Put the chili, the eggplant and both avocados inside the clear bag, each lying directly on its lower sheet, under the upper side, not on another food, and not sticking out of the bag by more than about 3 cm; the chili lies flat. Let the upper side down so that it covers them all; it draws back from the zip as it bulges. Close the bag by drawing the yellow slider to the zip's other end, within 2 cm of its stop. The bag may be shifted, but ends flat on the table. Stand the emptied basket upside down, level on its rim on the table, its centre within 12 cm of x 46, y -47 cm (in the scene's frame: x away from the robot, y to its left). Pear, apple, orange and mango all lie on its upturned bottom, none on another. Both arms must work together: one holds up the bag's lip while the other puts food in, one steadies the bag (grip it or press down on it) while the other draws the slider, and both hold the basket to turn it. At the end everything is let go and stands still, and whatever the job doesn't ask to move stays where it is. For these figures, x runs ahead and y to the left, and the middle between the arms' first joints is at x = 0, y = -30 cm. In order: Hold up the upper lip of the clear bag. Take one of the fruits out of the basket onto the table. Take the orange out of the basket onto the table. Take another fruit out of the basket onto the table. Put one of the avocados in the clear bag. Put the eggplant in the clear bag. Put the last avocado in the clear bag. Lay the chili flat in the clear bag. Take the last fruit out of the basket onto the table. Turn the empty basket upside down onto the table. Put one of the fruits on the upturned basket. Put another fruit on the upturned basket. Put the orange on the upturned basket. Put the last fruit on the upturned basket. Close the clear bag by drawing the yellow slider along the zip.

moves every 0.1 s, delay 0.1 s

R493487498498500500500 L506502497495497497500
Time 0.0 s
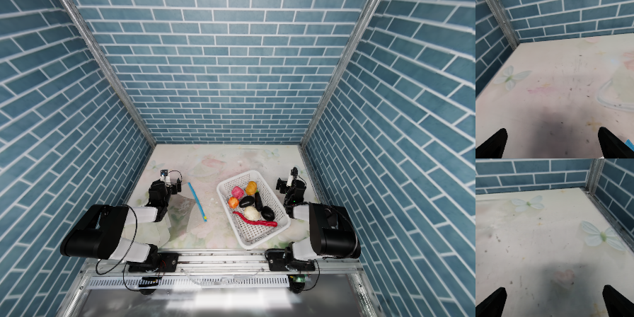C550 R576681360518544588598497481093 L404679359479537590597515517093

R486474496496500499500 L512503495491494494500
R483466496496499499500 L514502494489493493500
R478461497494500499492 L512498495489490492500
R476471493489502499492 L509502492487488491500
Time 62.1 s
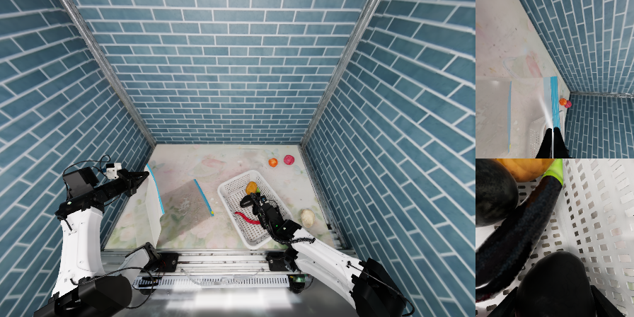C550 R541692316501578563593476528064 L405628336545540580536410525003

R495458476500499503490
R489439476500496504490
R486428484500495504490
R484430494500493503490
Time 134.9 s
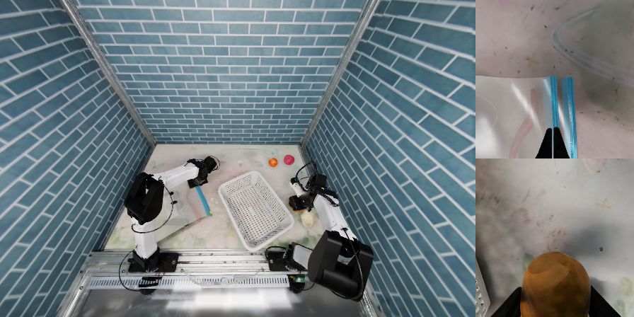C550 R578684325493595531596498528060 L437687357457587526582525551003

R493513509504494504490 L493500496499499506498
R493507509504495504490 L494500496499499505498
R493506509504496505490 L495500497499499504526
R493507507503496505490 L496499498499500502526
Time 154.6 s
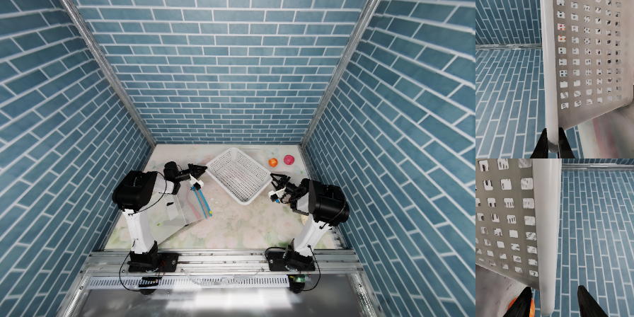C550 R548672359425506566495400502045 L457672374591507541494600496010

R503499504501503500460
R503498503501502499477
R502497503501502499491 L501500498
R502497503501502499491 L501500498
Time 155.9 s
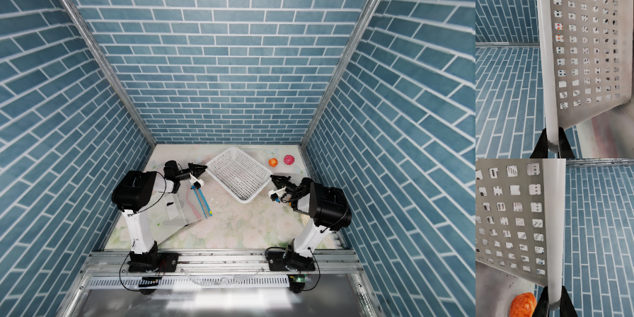C550 R549669359427510567495401509010 L457670375591510541493599490010

R508456506477500507491 L504455496475501501491
R508467503472500509491 L505466494470500501491
R507488499475500508491 L503487491474500500491
R505500496481501507491 L502499489479501499491
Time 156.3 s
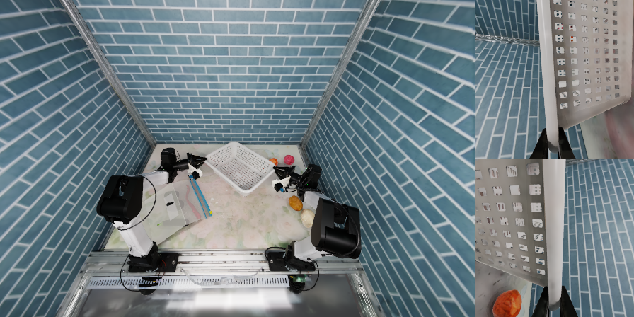C550 R550655362426517565497402522010 L458657378590517540491597478010

R504504494487501506491 L501503488485501498491
R504499497492501505491 L501497491491501498491
R504494499496501504491 L501491493495501497491
R504491500498501504491 L501489494496501497491
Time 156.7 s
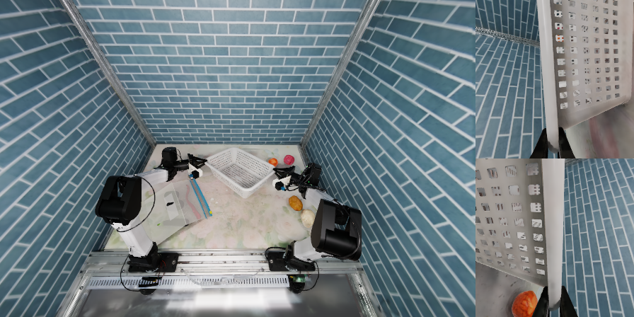C550 R550658360426523563499406534010 L458660376590524537489593466010

R505490501499501503491 L501488495497501497491
R505490501499501503491 L501488495497501497491
R505490501499501503491 L501487495497501497491
R504490501499501503491 L501487495498501497491
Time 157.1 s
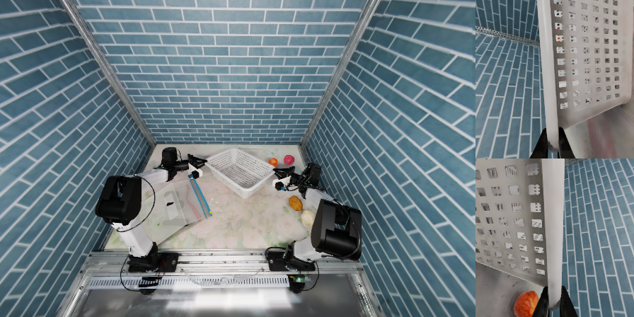C550 R550658360426524563499406535010 L458660376590524537489593465010

R504489501499501503491 L501486496498501497491
R505489502500501503491 L501486496498501497491
R505489502500501503491 L501486496498501497491
R505488502500501503491 L501486496499501497491
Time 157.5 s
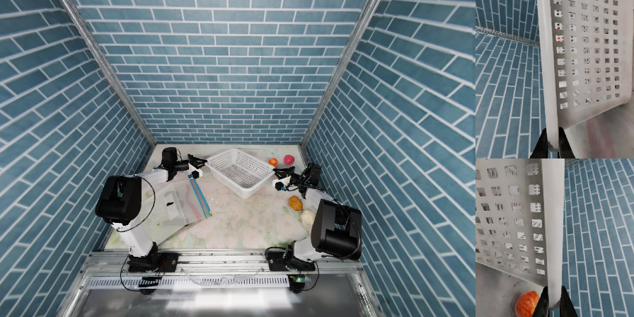C550 R550658360426524563499406535010 L458660376590525537489593464010

R504488502500501503491 L501486496499501497491
R505488502500501503491 L501486496499501497491
R505488502500501503491 L501486496499501497491
R505488502500501503491 L501486496499501497491
R505488502500501503491 L501486496499501497491
R505488502500501503491 L501486496499500497491
R504489502 L501487497499500497491
R504490502 L501490497
R504494501 L500495497499501497491
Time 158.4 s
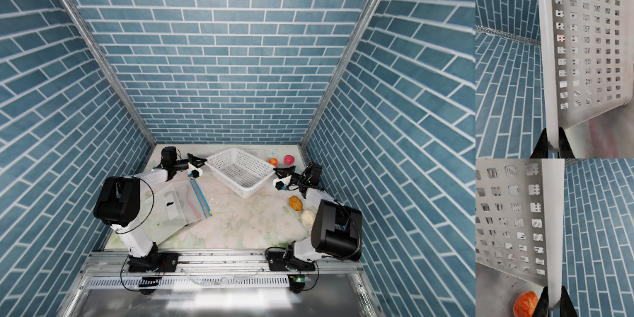C550 R550657360425523563500406535010 L458658376589524538490593464010

R503496501 L500497497498501498491
R503496501 L500497497499501498491
R505488502492501503504 L501489497491501498504
R506480503485501505500 L503481497483501498500
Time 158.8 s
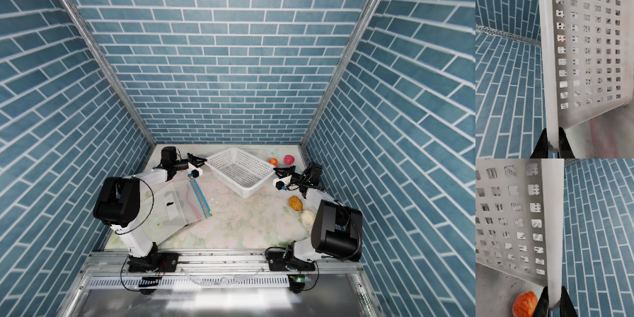C550 R550656360425523562501406535010 L458658376589524538490593464010

R507474503479501506500 L504474498477501499500
R507475500475501507500 L504473495474500499500
R507488496471501508500 L504485491469500499500
R506501493468501509500 L503497489465499499500
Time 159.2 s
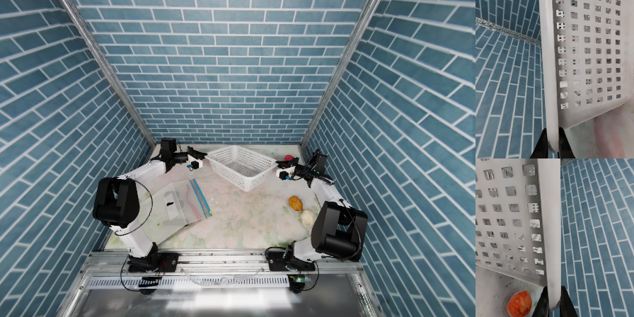C550 R552645364424528559504412547010 L460648378589529535490587452010

R505512494465502511500 L502506489463498498500
R506517494464502512500 L503511491462498496500
R507516494465503512500 L504515492461498495500
R508513495465504512500 L505515493460498495500
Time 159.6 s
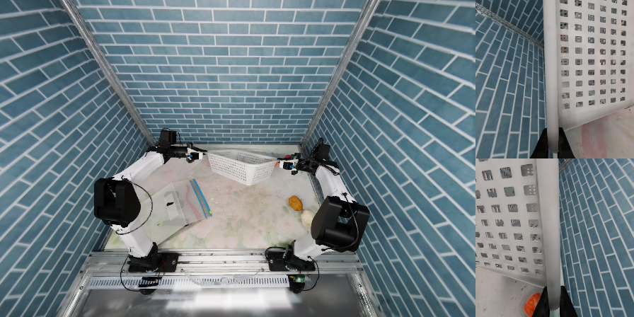C550 R553641364422535552511426566010 L461642378588538530491574433010

R507512494466505512500 L505514492460497494500
R507513494465506512500 L504513492460495493500
R506516494464507513500 L504514492459493493500
R506517494463507513500 L504513494459492492500
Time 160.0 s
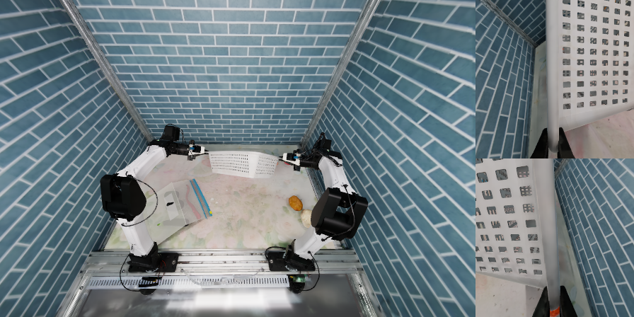C550 R555640365420540545520448583009 L462642378587544522495552415009

R506517495464508512500 L505512495459491492500
R506516495465508512500 L505512495459491492500
R505515495466509512500 L504512495459490492500
R505515495466510512500 L504512494459490492500
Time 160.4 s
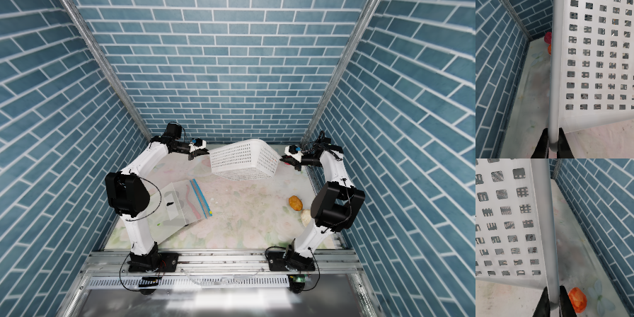C550 R556640366419543540529471591009 L463642378587546518503532405009

R504514496467510512500 L503513493458489492500
R504513497468510511500 L504513493458488492500
R504512498469510511500 L504512494458488492500
R504512498470510511500 L504512494458487492504
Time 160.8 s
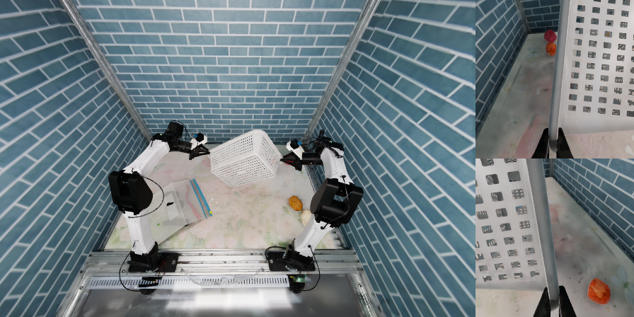C550 R558641366419546536540498592008 L464643378587548515513509401008

R503515498471510511500 L504515495458487493500
R502519497470510511504 L503519495457486493500
R501523496470510511500 L502522497457486493500
R502524497470510511500 L503524497457485493500
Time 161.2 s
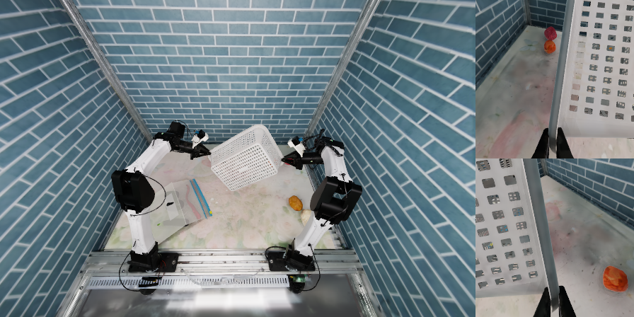C550 R559643366419548534548522585008 L465644378586549513522486403008

R502524498471509511500 L503525496457485493500
R502524499472509511500 L504525496457485493500
R502526499472509510500 L504530496457485493500
R502528499473510509500 L504535496457485494500
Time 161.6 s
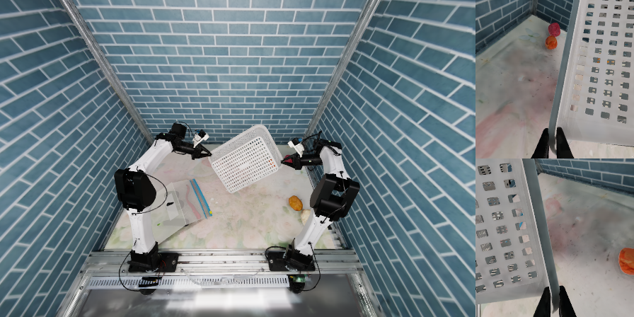C550 R560647366418549530553545572008 L466647378586550511532465412009

R502531499473510509500 L505541495457485494500
R502536499474510509500 L504545495458485494500
R500541498474510510500 L503548494458486494500
R499543497474510511500 L503548495459486495500
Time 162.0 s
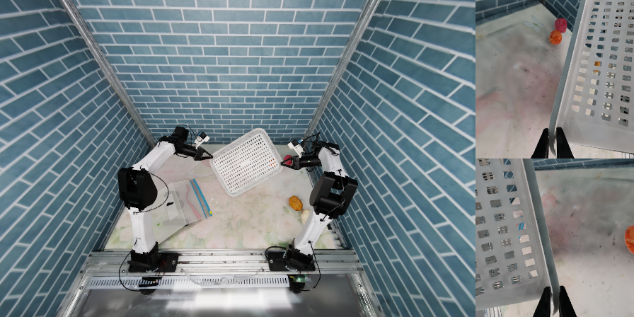C550 R561653367418551527557561555008 L466653378586550509540446426009

R499543498475510510500 L502548495460486495500
R498542498475509509500 L502547494461486495500
R498543497476509509500 L502547493462486495500
R497545496476509509500 L502548493462487495500
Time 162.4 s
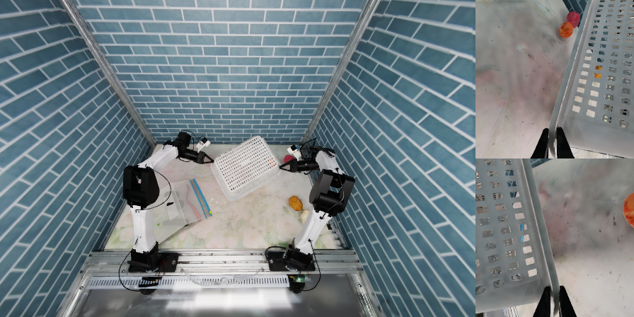C550 R561664367418551525557576532008 L466664378585552506547429448009

R496547495475509509500 L502549493462487495500
R496547495476509509500 L502549493463487495500
R495546495476509508500 L502549492463486495500
R495545494476509508500 L502547491463487495500
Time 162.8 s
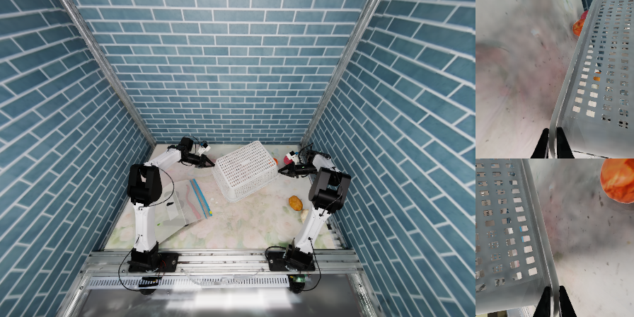C550 R562674367417552523555583509008 L466675379585552504551420470009

R495534495482506507500 L502537491469490496500
R494533494488503506500 L502535491475493496500
R493531494493500505500 L502532490480495496500
R493530493496499504500 L502530490483496495500
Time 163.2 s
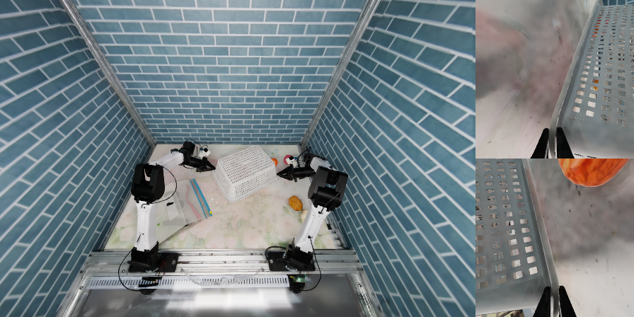C550 R562681367417552522552585496008 L466682379585553503553417483009

R493529493497498504500 L502531488484497495500
R493527492497498504500 L502530488484497495500
R493525493497498503500 L502528488484497495500
R493523492498498503500 L502526487484498495500
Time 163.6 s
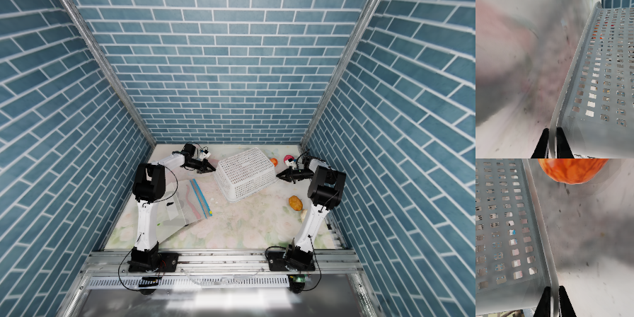C550 R562685368417552522552585494008 L467686380585553504553417484009

R493523492498498503500 L502526487484498496500
R493524492498498503500 L502526486484498496500
R493524492498497504500 L502527486484498496500
R492522492498497504500 L502524485484498496500
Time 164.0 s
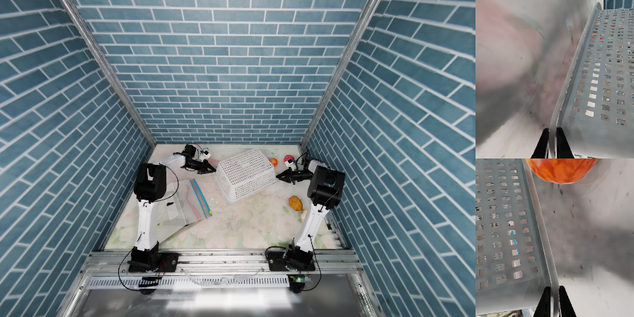C550 R562688368418552522552585494008 L467689380585553504553417484009

R492519491498497504500 L502521485484498496500
R493515492498497503500 L502518486485498495500
R493513492499497503500 L502517486485498495500
R493513492499497503500 L502517486485498495500
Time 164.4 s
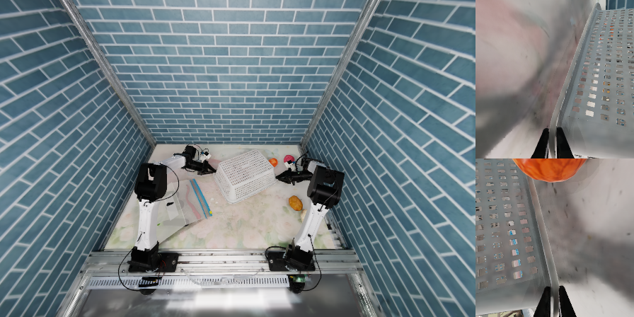C550 R562690368417552522552585493008 L467690380585553504553417485009

R492513491498497503500 L502517485485498495500
R492513491498497503500 L502516485485498495500
R492513491498497503500 L502516485485498496500
R492513491498497504500 L502515485485498496500
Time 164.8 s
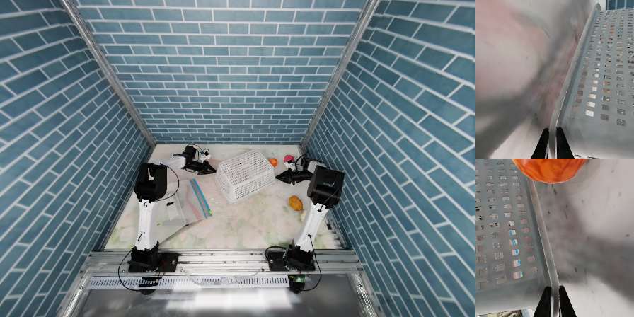C550 R562690368418552522552585493008 L467690380585553504553416485009

R492513491498497504500 L502515485485498496500
R492513491498497504500 L501515485484498496500
R492513491498497503500 L502515485485499496500
R492512491498497504500 L502515485485499496500
R493511491498497503500 L502514486485498496500
R493510491499497503500 L502514486485498495500
